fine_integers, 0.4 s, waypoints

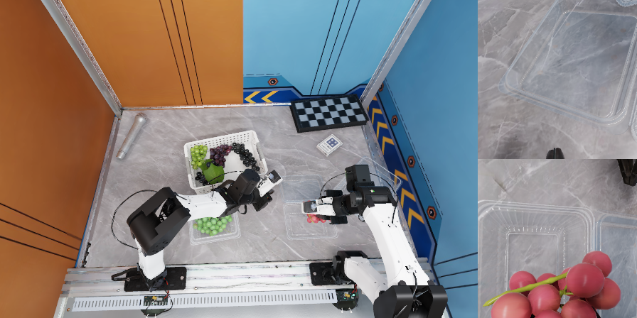R 178 -229 136, 19 48 -86, 97 3 23, 29. L 277 -95 69, 33 -72 -61, -90 -43 2, 0. Camera -107 22 976, 50 0 -86, -3 -100 -1
17800,-22908,13574,-19334,-21030,-7325,2908,27669,-9474,6922,20852,-13000,10058,0

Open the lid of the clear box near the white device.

17774,-22936,13589,-19514,-20960,-7367,2370,28224,-9581,7129,20847,-12830,10401,0
